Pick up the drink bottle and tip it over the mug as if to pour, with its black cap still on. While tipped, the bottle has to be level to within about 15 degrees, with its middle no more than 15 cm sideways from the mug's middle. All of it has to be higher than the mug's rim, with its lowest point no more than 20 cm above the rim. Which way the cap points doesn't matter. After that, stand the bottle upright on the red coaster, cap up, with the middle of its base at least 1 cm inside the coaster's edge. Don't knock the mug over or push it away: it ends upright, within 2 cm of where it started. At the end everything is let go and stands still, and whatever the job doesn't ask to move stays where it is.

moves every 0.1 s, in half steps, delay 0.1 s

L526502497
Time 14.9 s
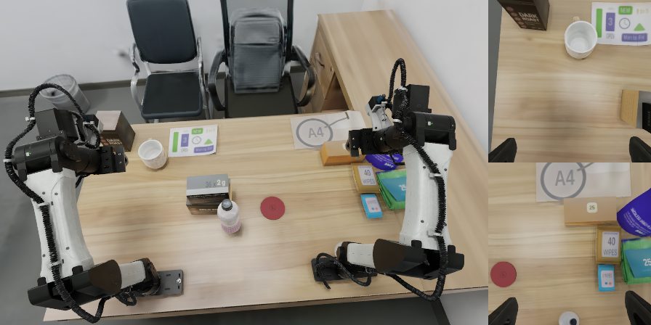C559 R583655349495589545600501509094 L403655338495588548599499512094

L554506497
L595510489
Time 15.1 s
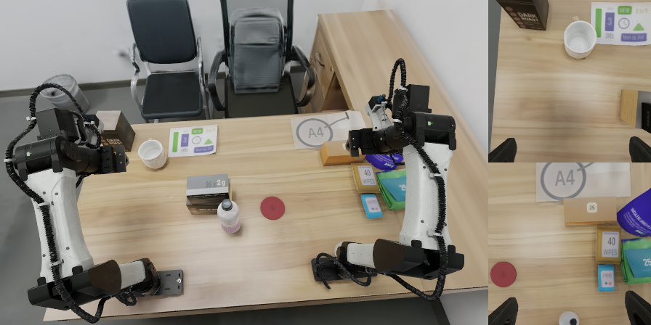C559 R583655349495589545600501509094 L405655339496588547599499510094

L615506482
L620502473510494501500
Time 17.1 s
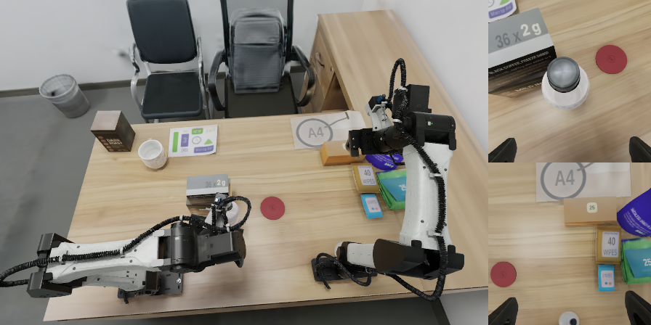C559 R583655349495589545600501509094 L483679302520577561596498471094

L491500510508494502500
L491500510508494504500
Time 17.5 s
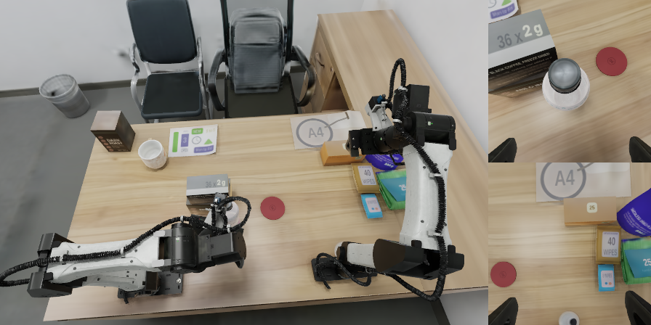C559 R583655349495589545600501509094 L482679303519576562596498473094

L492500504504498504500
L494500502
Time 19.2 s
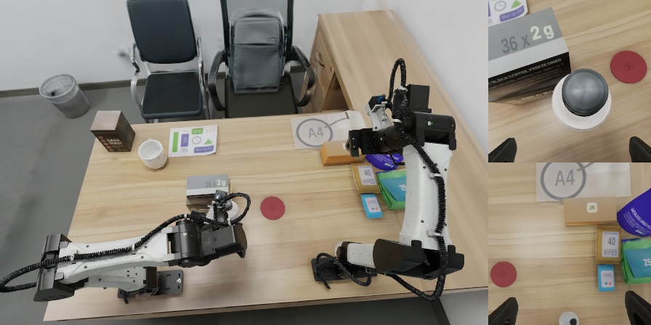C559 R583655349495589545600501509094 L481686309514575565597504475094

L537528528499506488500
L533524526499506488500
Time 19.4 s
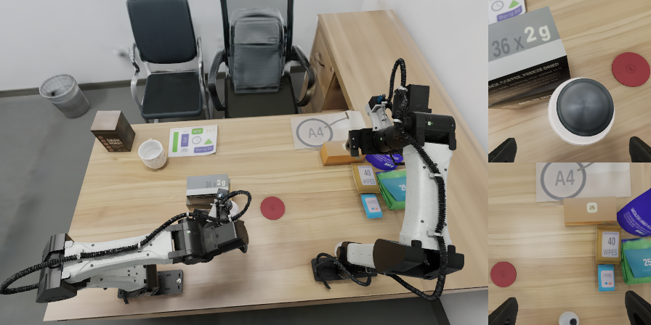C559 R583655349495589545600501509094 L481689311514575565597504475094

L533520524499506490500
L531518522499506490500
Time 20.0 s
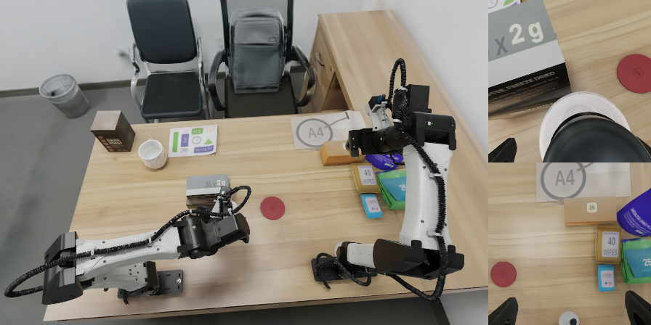C559 R583655349495589545600501509094 L482695316513575565597504476094

L524502507498506492500
L522502503498506492500
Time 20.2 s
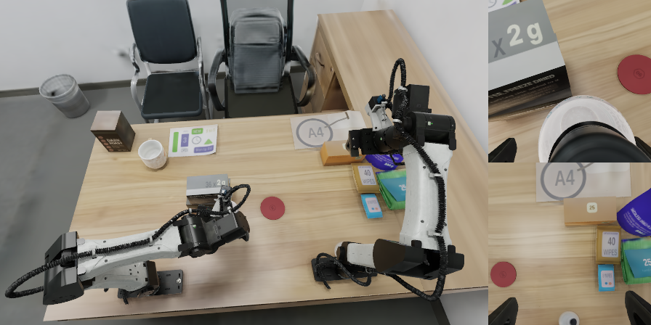C559 R583655349495589545600501509094 L483696317513575565597504475094

L520500501499504490500
L520498501499504490500
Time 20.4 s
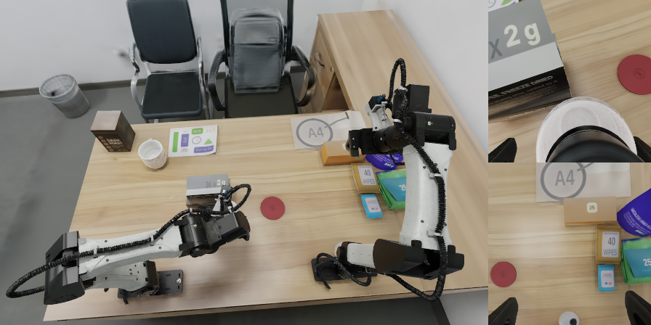C559 R583655349495589545600501509094 L483696317514575565597504475094

L520498501499504490500
L520496501499504490500
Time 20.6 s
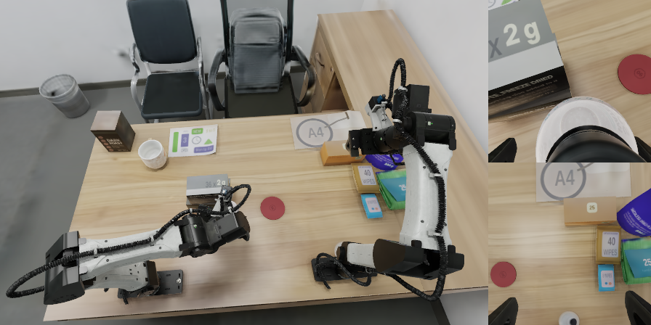C559 R583655349495589545600501509094 L483696317514575565597504475094

L516498501498504492500
L512498501498502496500
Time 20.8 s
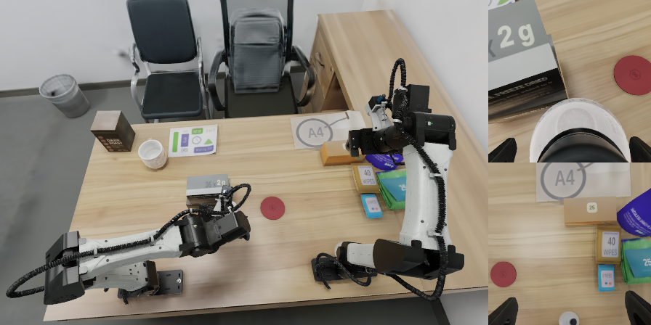C559 R583655349495589545600501509094 L484696317516575564597501474094

L506498500
hold
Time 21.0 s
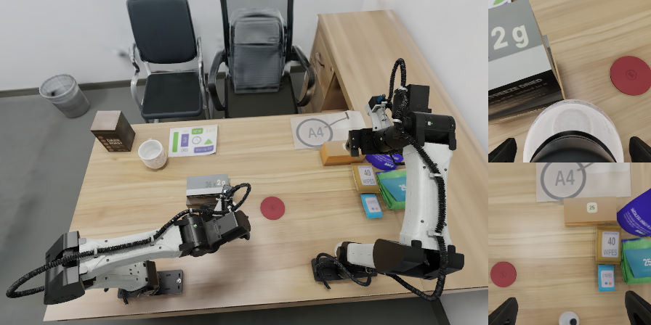C559 R583655349495589545600501509094 L485696317517575564596500474094

hold
hold
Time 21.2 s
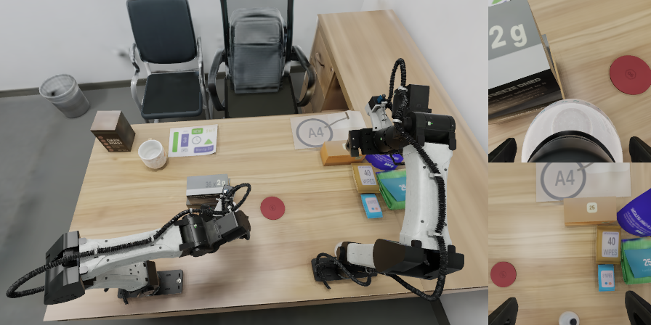C559 R583655349495589545600501509094 L485696317517575564596500473094

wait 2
L502496502
L502496502
L502496502
L502494502
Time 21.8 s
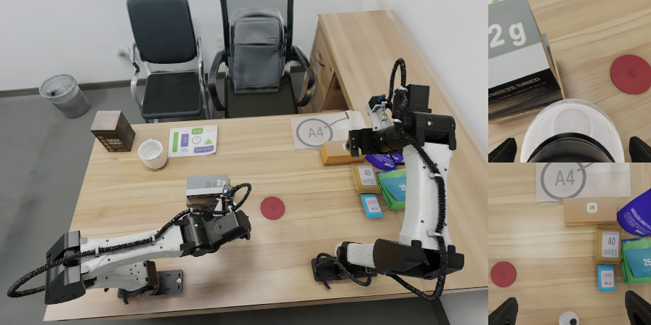C559 R583655349495589545600501509094 L485696317517575564596501474094

L502494502
L500494502
L500496500
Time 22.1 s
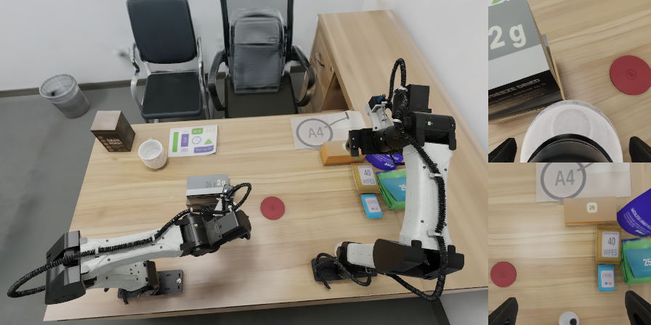C559 R583655349495589545600501509094 L485696317517575564596500474094

hold
hold
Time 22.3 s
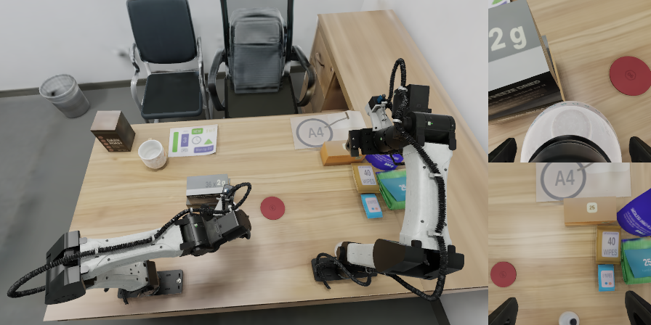C559 R583655349495589545600501509094 L485696317517575564596500474094

L498500500500500500460
L498500500500500500460
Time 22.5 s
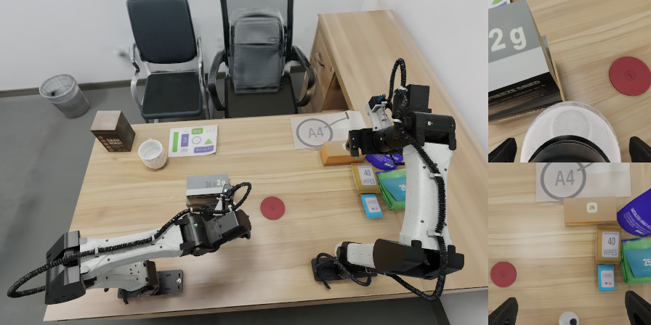C559 R583655349495589545600501509094 L485696317517575564596500474075

L498500500500500500460
L498500498500500500460
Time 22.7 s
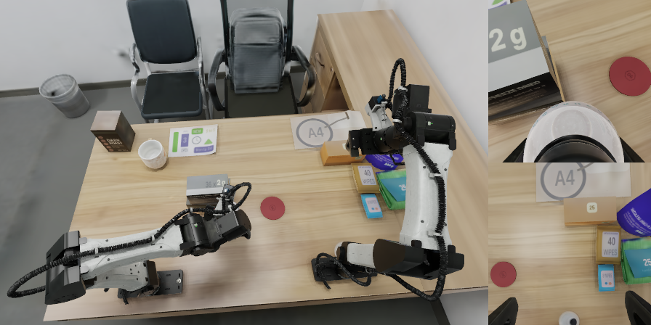C559 R583655349495589545600501509094 L485696317517575564596500474066

L498500500500500500460
L498500500500500500460
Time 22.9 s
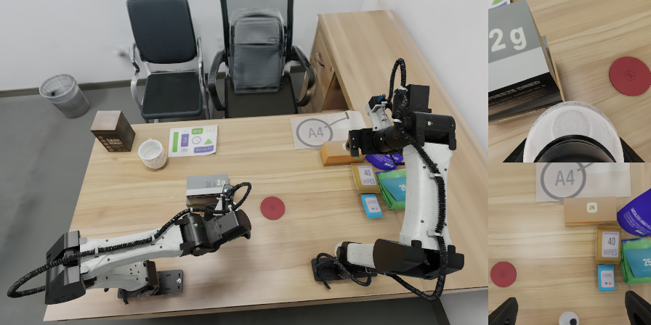C559 R583655349495589545600501509094 L485696317517575564596500474066

L495460482
L492418464
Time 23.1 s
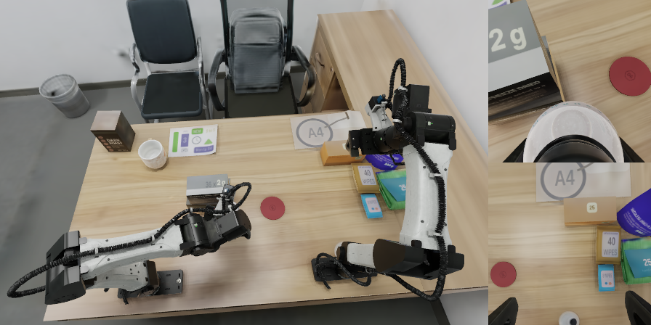C559 R583655349495589545600501509094 L485696317517575564596501474066

L485378451
L477356447502498494490
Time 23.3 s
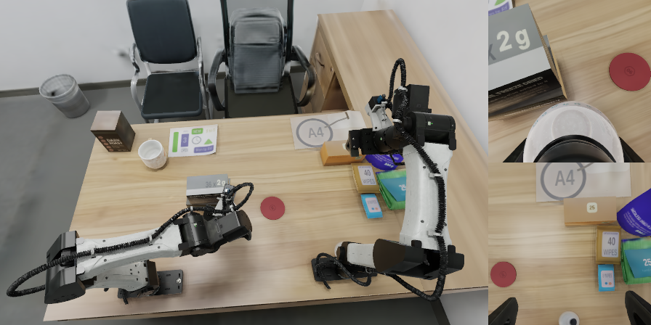C559 R583655349495589545600501509094 L486691314517576562596502472066

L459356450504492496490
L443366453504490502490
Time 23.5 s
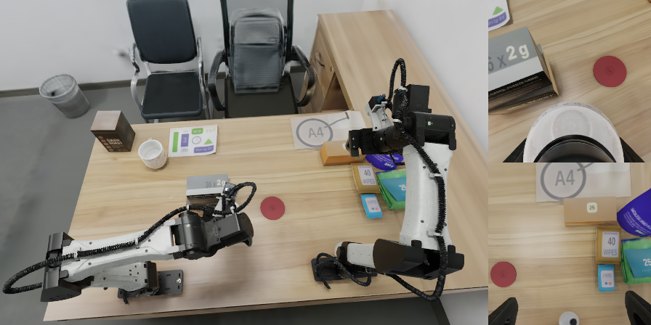C559 R583655349495589545600501509094 L487675308522576561595497469066

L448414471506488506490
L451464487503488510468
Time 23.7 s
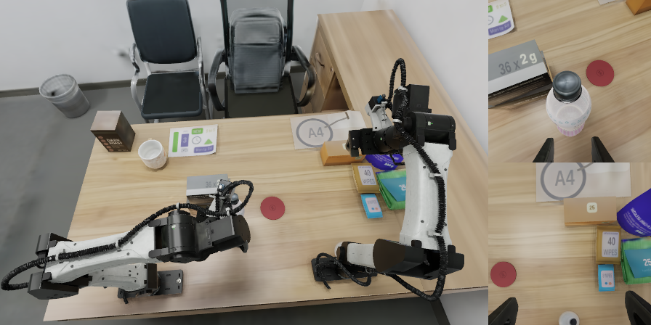C559 R583655349495589545600501509094 L487666306525575562595495469028

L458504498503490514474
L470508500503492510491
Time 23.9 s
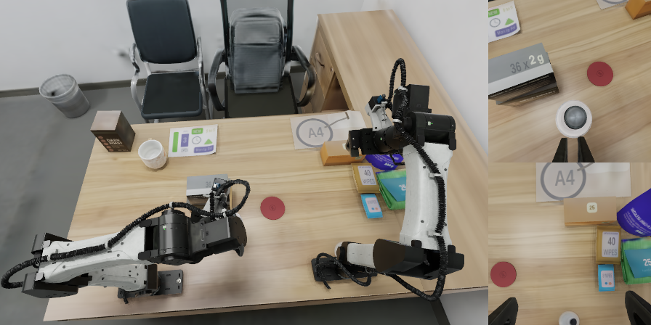C559 R583655349495589545600501509094 L484664305522575562595496470004

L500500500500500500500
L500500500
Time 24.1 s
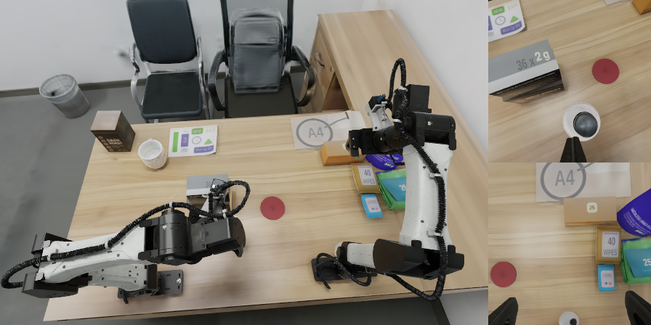C559 R583655349495589545600501509094 L483664305520576562596498471000

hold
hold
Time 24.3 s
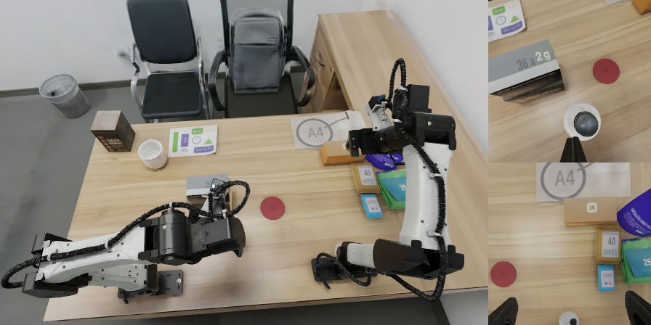C559 R583655349495589545600501509094 L483664305520576562596498471000

L497518482500516500540
L492538465502532500540
L492536467502530500540
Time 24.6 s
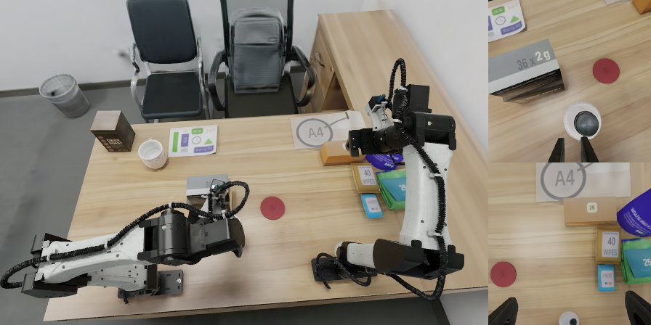C559 R583655349495589545600501509094 L482665304521576562595499469026

L498532466500534498540
L508528468500534496540
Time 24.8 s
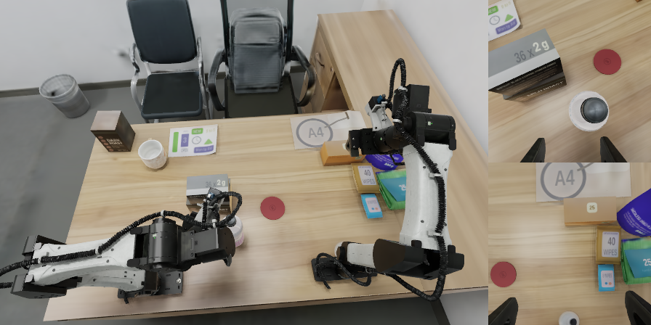C559 R583655349495589545600501509094 L479668301525575561592500462055

L506538464500536498528
L508528470498530498512
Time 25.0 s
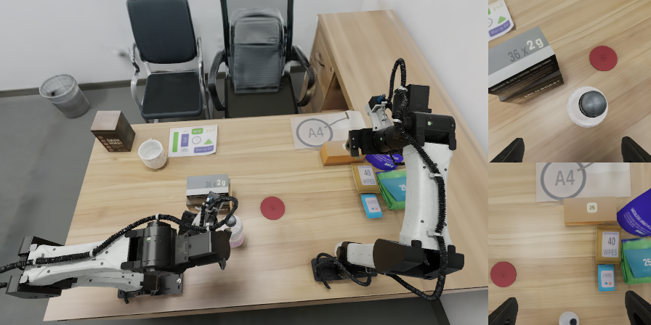C559 R583655349495589545600501509094 L479671299529575559590500456085

L513522477498528496504
L517524483498524496500
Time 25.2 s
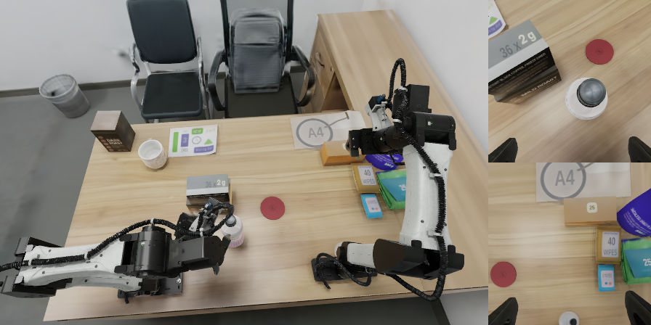C559 R583655349495589545600501509094 L478673297534575557586500449092

L515528483498524498500
L515524485498522498500
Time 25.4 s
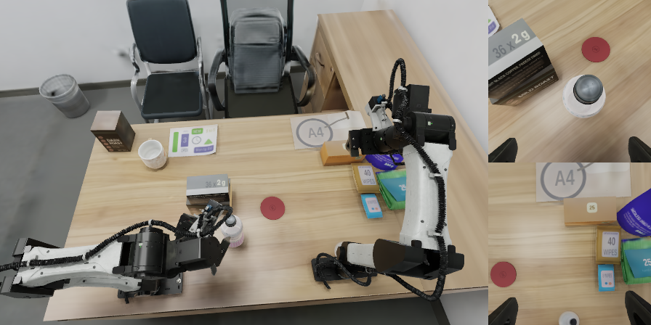C559 R583655349495589545600501509094 L478674296535575556584501446092

L517520485498522496500
L517520485498522496500
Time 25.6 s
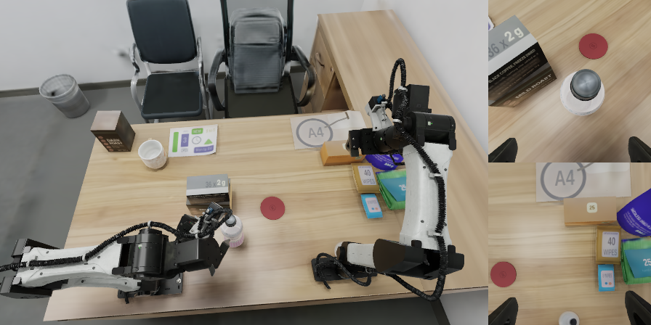C559 R583655349495589545600501509094 L478676295538575554581501442092

L515522485498520496500
L515516489498516496500
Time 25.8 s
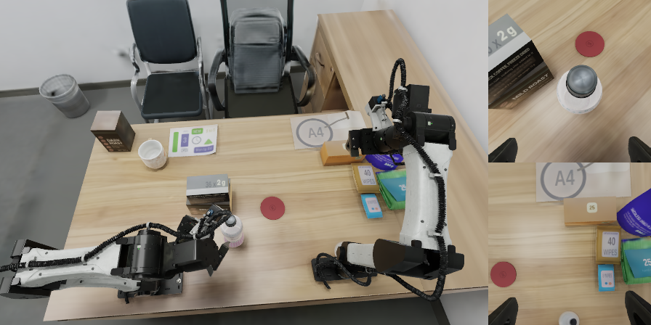C559 R583655349495589545600501509094 L478677295539575553579501439092

L515510491498512496500
L514504493498508494500
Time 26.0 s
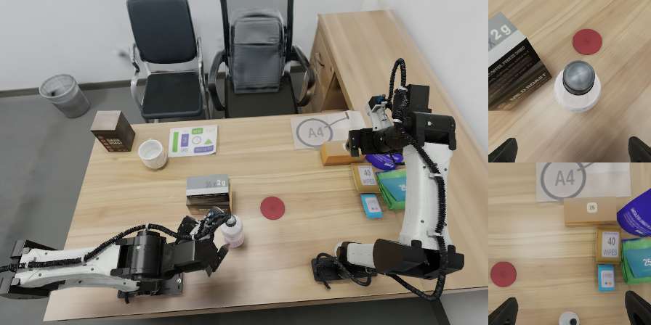C559 R583655349495589545600501509094 L478678294540575552578502437092

L514504495498506494500
L512506495498506496500
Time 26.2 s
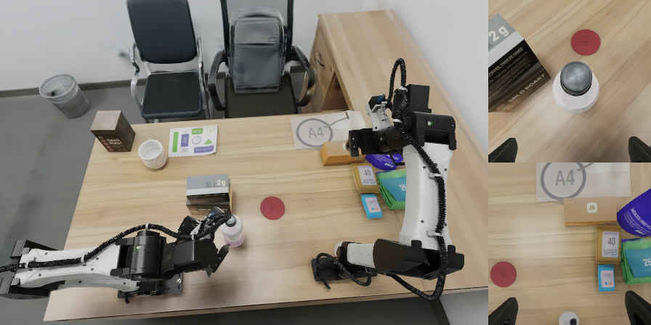C559 R583655349495589545600501509094 L479678294541575552577502436092

L510506495498506496500
L508504494498504496500
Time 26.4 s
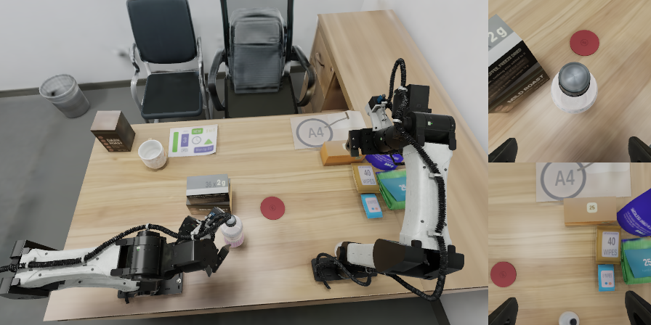C559 R583655349495589545600501509094 L479679294542575551576501435092

L506502496
L504500498
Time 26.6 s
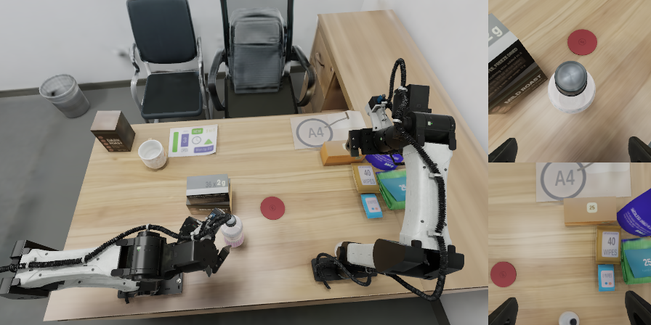C559 R583655349495589545600501509094 L480679294543575550576500435092

hold
hold
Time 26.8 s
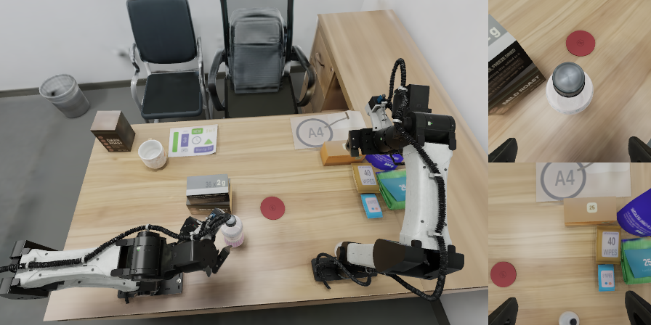C559 R583655349495589545600501509094 L480679293544575550576499434092

hold
hold
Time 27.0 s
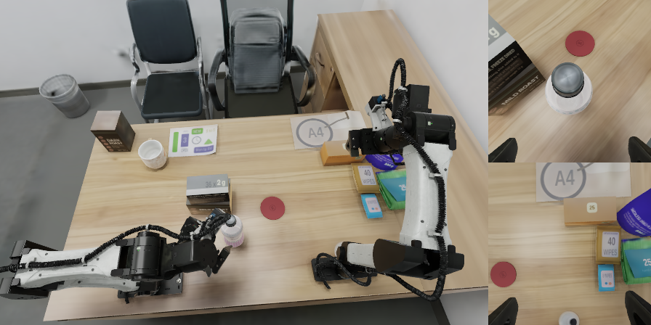C559 R583655349495589545600501509094 L480679293544575550575499434092

L517514511500502498500
L537530524500504494500
L542546534
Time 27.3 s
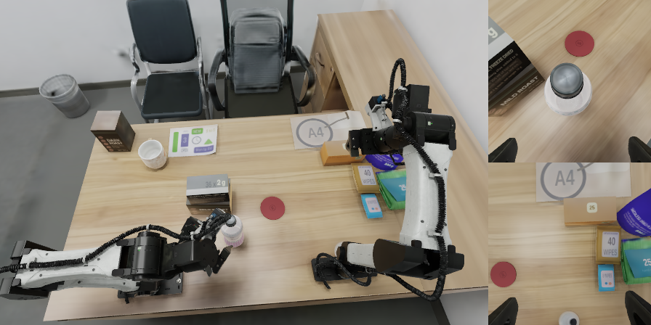C559 R583655349495589545600501509094 L481680294545574550575499434092

L546550537500504496500
L546548533500504498500
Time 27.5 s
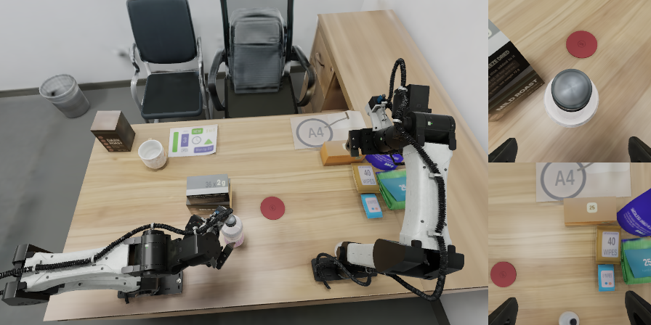C559 R583655349495589545600501509094 L483686298544575550576499435092

L544542531
L539536526500504498500
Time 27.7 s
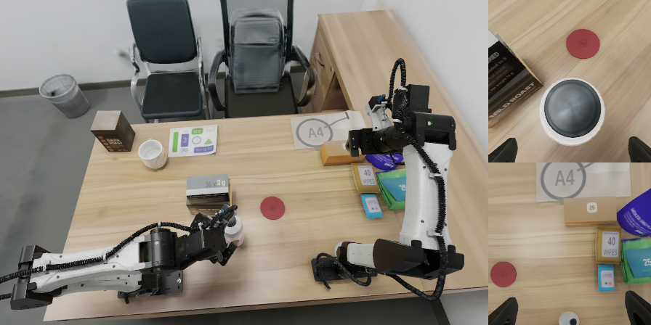C559 R583655349495589545600501509094 L485689300544575550576499435092

L533532524
L527526520500502498500
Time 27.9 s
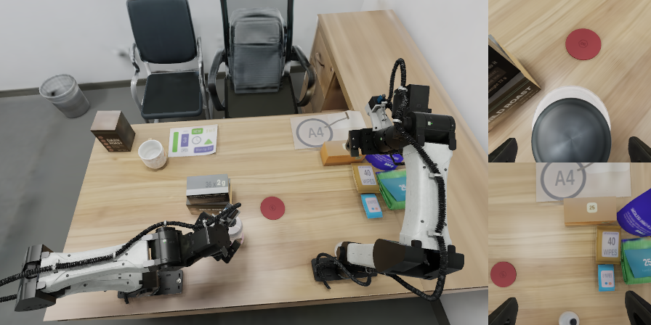C559 R583655349495589545600501509094 L487693302544575549575499434092

L521522515
L517516511
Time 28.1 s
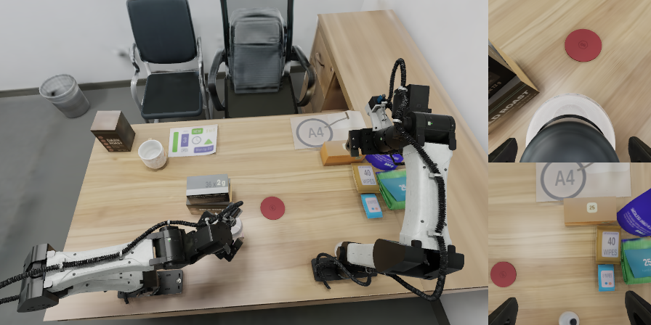C559 R583655349495589545600501509094 L488695303544575549575499434092

L514512509500500500500
L510510507
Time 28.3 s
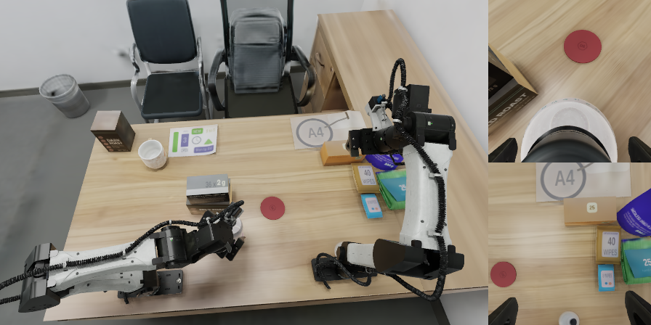C559 R583655349495589545600501509094 L489695304545575549575499434092

L508508504
L504508504
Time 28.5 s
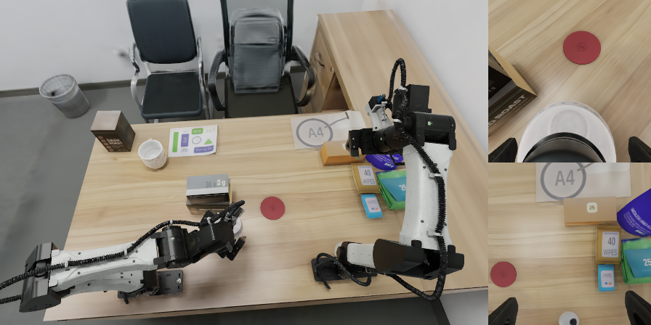C559 R583655349495589545600501509094 L489695304545574549575499434092

L504508504
L504508504
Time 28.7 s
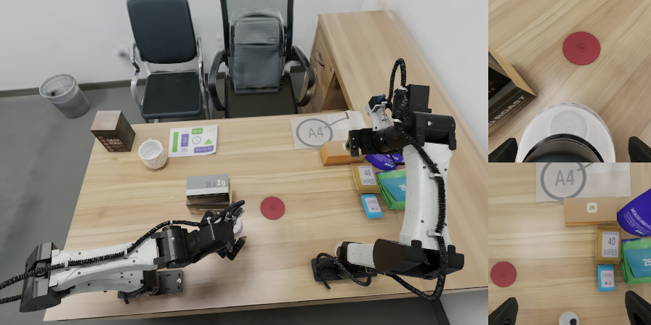C559 R583655349495589545600501509094 L490695304545574550575499434092

L502506502
hold
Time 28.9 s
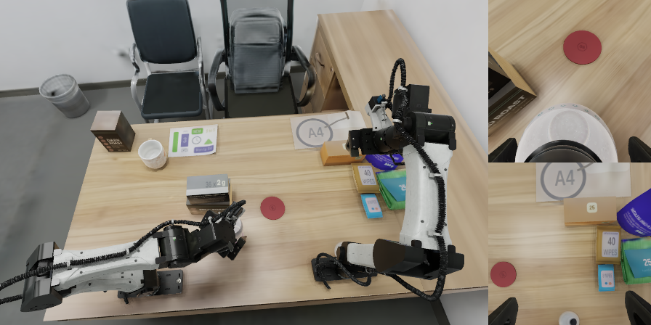C559 R583655349495589545600501509094 L490696304544575549575499434092

hold
hold
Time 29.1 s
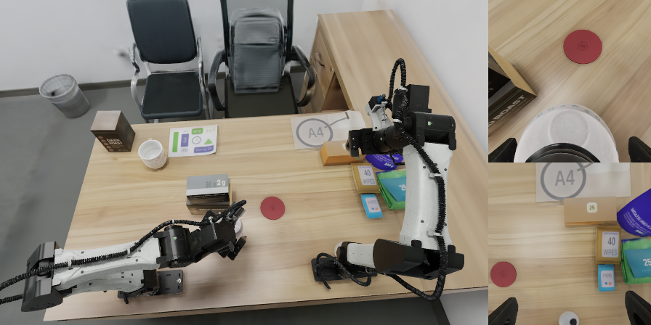C559 R583655349495589545600501509094 L490697304544575549575499434092

L500500500500500500460
L500500500500500500460
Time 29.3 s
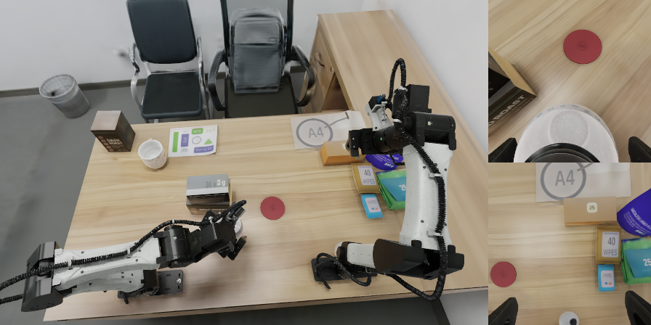C559 R583655349495589545600501509094 L490697304544575549575499434083

L500500500500500500460
L500500500500500500460
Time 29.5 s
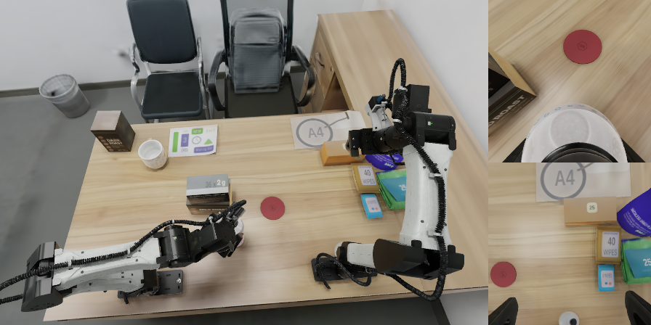C559 R583655349495589545600501509094 L490697304544575549575499434066

L500500500500500500460
L500500500500500500460
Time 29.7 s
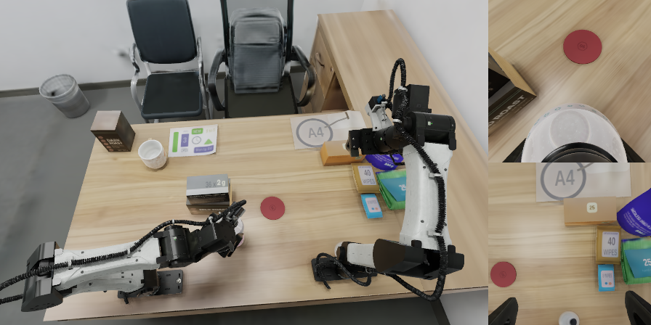C559 R583655349495589545600501509094 L490697304544575549575499434066

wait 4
L500452500
L500404500
